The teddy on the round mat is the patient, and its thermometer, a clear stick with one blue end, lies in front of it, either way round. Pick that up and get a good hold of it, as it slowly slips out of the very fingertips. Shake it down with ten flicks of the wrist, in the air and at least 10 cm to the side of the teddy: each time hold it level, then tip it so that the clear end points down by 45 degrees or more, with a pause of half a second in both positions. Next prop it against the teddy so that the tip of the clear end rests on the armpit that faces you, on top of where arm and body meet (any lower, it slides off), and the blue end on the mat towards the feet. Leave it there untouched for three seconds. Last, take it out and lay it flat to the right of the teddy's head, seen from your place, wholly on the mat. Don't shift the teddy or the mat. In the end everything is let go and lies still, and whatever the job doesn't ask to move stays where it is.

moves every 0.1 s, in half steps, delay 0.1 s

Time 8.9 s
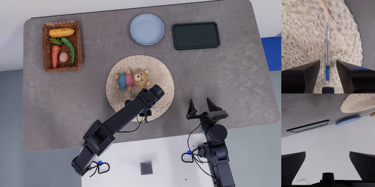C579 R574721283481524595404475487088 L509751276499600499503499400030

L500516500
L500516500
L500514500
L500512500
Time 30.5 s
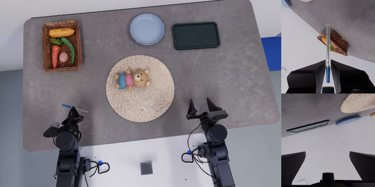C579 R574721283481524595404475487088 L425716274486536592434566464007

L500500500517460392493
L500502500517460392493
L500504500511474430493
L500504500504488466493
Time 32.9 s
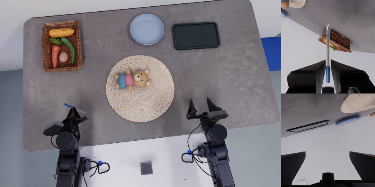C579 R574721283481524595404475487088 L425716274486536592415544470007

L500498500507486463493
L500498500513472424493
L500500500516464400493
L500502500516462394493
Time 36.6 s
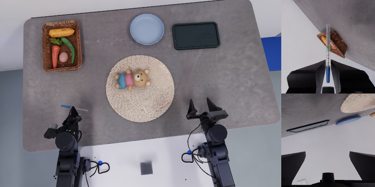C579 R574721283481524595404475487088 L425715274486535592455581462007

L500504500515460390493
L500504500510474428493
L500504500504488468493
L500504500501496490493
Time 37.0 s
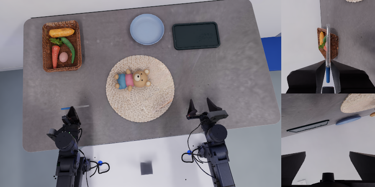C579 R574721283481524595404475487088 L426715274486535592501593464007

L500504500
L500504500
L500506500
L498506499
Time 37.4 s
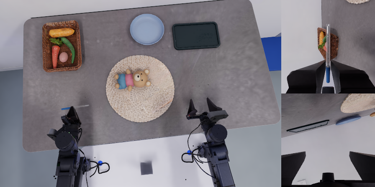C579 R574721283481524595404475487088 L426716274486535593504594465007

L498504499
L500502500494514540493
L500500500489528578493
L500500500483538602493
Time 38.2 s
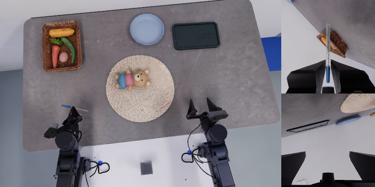C579 R574721283481524595404475487088 L425716274485536592423555466007

L500496500496512532493
L500496500499504510493
hold
hold
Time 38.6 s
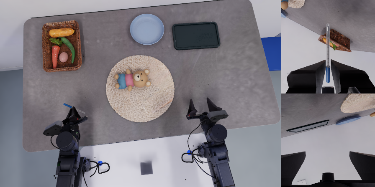C579 R574721283481524595404475487088 L425716274485536592415543470007

hold
L500496500
hold
L500498500506486460493
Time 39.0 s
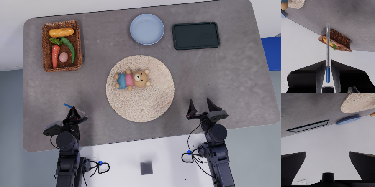C579 R574721283481524595404475487088 L425716274485536592414542470007

L500498500513472423493
L502500501517464398493
L502500501517462392493
L502502501517460390493
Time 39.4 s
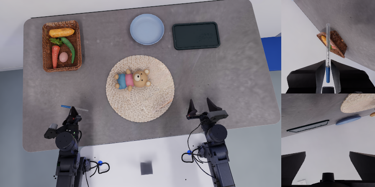C579 R574721283481524595404475487088 L425716274485536592454580462007

L500502500517460390493
L500502500512474428493
L500504500504488468493
L500506500501498490493
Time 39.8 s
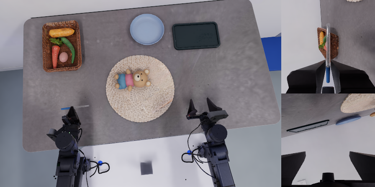C579 R574721283481524595404475487088 L425715274485535593502594465007

L500506500
L502506501
L503504499
hold
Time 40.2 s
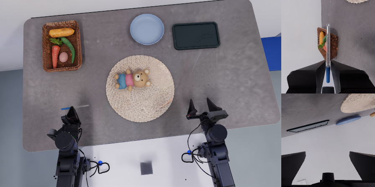C579 R574721283481524595404475487088 L426716274486535593503594465007

hold
L500504500
hold
hold
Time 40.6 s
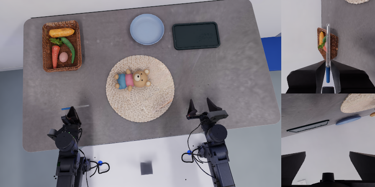C579 R574721283481524595404475487088 L426716274486535593504594465007

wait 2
L500500500495514538493
L500500500487528577493
L500500500483536602493
L500498500483538608493
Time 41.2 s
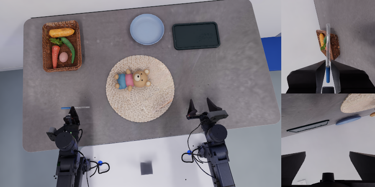C579 R574721283481524595404475487088 L425717274486537592466586461007

L497494501485540610493
L497494501485540610493
L497492501492526573493
L499490502498512533493
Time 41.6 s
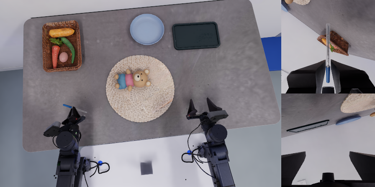C579 R574721283481524595404475487088 L425717274486537592417546469007

L499490502501504511493
L499492502
L499492502
L499492502
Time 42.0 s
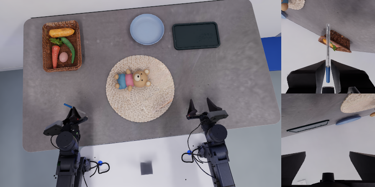C579 R574721283481524595404475487088 L425717274486537592415542470007

L499492502
L500494500
L500496500508486461493
L500498500513472423493
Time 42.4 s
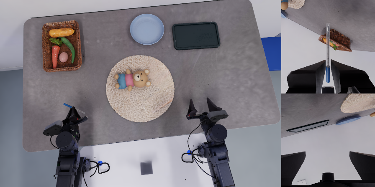C579 R574721283481524595404475487088 L425716274486536592418548469007

L500500500517462398493
L502502501517460392493
L500502500515460390493
L498504499515460390493
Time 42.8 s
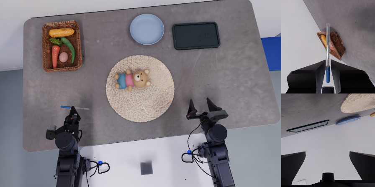C579 R574721283481524595404475487088 L425715274486535592471588462007

L501504498509474430493
L503504499504488468493
L501506498500496492493
L499506497
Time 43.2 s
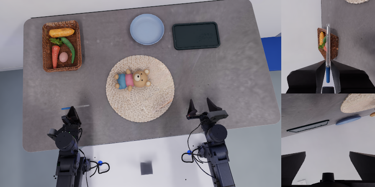C579 R574721283481524595404475487088 L426715274486535593503594465007

L499506497
L498506499
L498506499
L498504499
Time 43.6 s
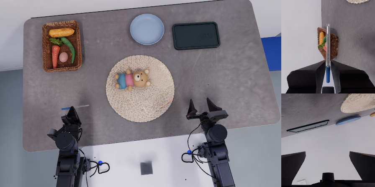C579 R574721283481524595404475487088 L426716274486535593503594465007

L498502499493514537493
L500502500487528576493
L502500501483538602493
L502498501483542608493
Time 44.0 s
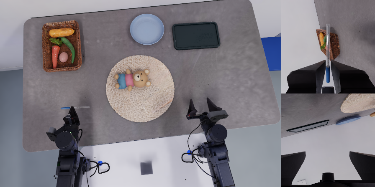C579 R574721283481524595404475487088 L425716274486536592466586461007

L500498500483540610493
L502498501483542610493
L500496500488528572493
L500496500496514532493
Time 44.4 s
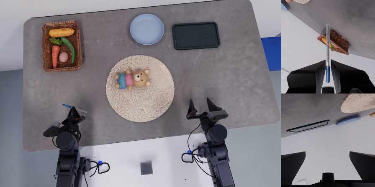C579 R574721283481524595404475487088 L425716274485536592417546468007

L502496501500504508493
L504496501
L502496501
L501496503
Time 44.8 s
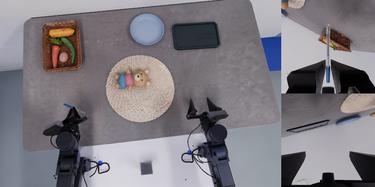C579 R574721283481524595404475487088 L425716274485536592415543470007

L501496503
L502496501
L500496500507486463493
L500498500513472424493
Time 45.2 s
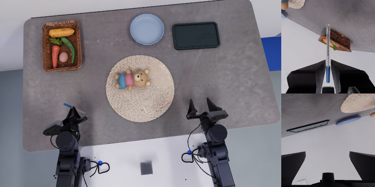C579 R574721283481524595404475487088 L425716274485536592418548468007

L500498500516464400493
L502500501517462392493
L502502501517460390493
L500502500517460390493
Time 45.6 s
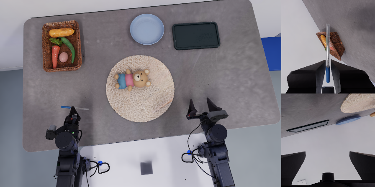C579 R574721283481524595404475487088 L425716274486536592471588462007

L500502500512474428493
L500504500504488468493
L500506500499496489493
L500506500
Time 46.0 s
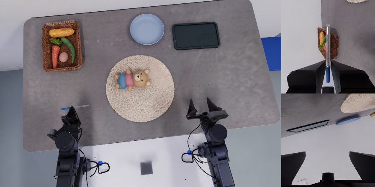C579 R574721283481524595404475487088 L426716274486535593503594465007

L501504498
hold
hold
hold
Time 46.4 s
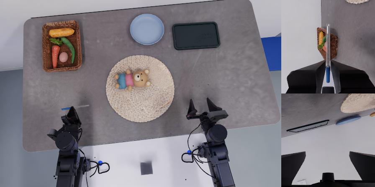C579 R574721283481524595404475487088 L426716274486536592504593465007

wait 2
L515506507495500494493
L527510513491500489493
L545512522485496481493
L556512530480492475493
